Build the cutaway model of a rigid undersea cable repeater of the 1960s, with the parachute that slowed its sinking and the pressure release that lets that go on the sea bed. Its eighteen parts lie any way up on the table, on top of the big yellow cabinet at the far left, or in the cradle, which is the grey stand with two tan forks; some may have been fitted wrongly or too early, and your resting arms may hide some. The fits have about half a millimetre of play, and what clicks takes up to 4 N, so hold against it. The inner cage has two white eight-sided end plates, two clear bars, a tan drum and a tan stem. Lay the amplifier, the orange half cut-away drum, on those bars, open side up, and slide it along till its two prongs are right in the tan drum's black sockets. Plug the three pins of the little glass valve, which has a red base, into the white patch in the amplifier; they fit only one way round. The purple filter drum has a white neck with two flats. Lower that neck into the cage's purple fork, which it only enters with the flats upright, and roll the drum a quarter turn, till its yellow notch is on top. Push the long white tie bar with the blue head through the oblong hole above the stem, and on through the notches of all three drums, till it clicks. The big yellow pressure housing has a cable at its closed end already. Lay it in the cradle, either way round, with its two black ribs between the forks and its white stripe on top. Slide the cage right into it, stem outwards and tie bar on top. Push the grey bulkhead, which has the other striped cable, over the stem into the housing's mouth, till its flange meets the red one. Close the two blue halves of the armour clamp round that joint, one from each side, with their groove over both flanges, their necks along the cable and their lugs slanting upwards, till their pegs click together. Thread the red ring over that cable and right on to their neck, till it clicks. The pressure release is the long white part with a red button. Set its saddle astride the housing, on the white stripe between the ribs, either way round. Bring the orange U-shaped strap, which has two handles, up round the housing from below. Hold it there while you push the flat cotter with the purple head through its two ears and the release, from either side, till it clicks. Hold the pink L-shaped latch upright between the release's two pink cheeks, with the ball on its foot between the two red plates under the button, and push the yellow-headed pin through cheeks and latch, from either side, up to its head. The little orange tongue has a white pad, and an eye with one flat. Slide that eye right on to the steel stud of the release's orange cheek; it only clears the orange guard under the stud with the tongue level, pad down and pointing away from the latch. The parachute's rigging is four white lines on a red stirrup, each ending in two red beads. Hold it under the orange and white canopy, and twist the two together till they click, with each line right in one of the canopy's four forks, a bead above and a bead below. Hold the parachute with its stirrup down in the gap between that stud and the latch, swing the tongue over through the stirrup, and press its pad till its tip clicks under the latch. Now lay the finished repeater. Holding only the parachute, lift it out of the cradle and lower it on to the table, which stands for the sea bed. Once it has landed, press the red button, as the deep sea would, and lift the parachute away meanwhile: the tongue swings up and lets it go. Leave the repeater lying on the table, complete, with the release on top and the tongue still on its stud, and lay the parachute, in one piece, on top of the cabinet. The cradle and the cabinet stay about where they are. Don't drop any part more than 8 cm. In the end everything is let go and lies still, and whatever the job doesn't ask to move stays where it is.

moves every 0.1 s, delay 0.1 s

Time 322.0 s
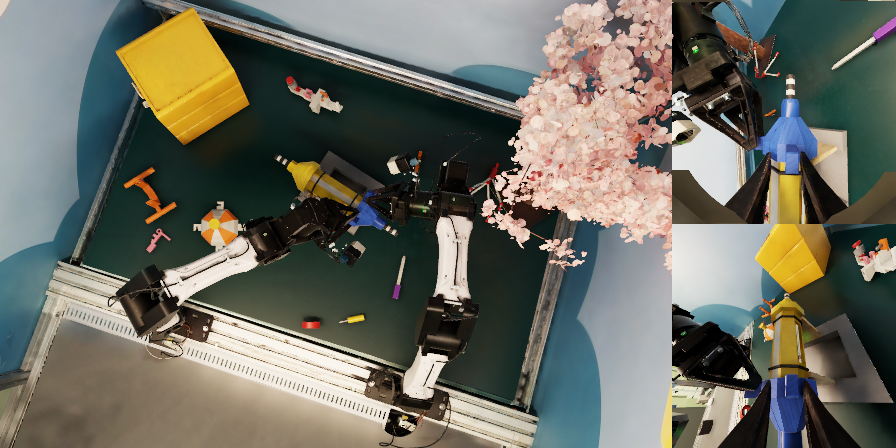C583 R519810310408535518539570560032 L511810299576560527463573443032

R500504501 L500502497
R500503501 L500502497
R500503501 L500502498
R500504500 L499502498
R500503500 L499502498
R500503500 L499502498
R500502500 L499502498
L499502499
L499502499
L499502499
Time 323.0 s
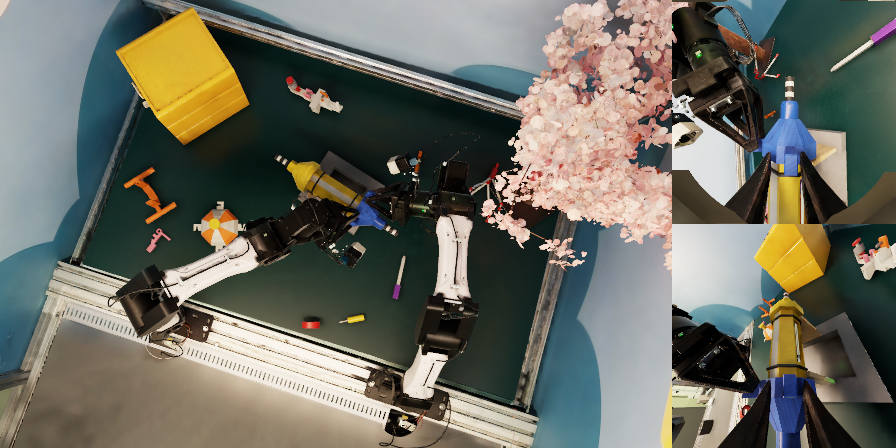C583 R519811310408535518539571559032 L511810298576560526462573442032

L499502499
L499502500
L499502500
L499502500
L499502500
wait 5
R510496498 L490493498
R521493496 L481486495
R530491491501502493500 L484481481499504506500
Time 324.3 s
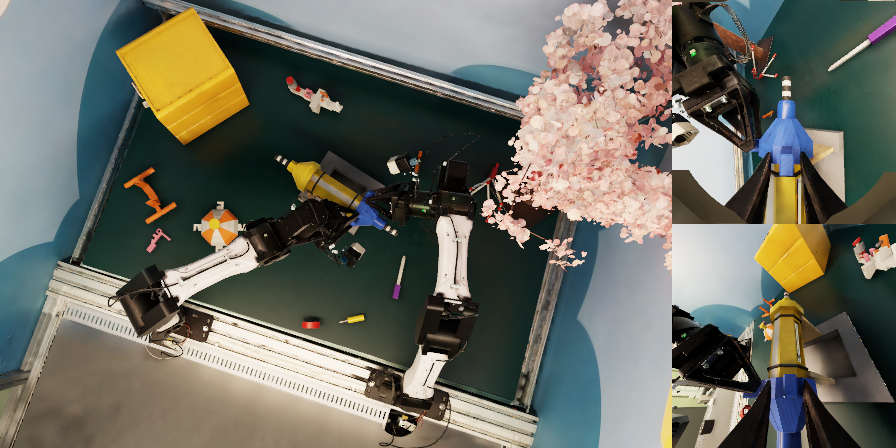C583 R519810310408535517538571559032 L510812297575561525461571442032

R537491485500504487500 L492473468500508510500
R530494484500503487500 L499474473501508508500
R527490481501504482500 L501477466501511511506
R526486479503504478500 L497482465501511515506
R522485482504504480500 L496484474502508512500
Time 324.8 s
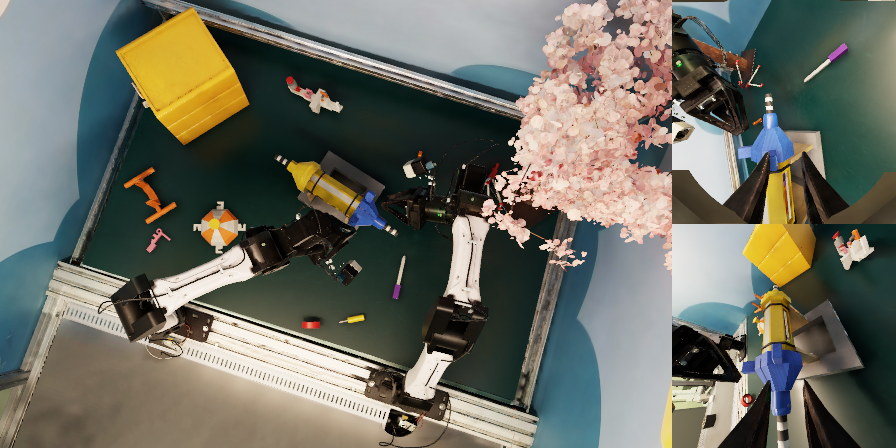C583 R528811307411542519545570555032 L508808287570569517450565443035

R527488481502506479505 L495487471502510514506
R531495480500508478505 L489497469502510519506
R527500482498507481500 L490498477502508516500
R531497482499509480500 L487500472503510516506
R534495480500510478500 L482505469503511519506
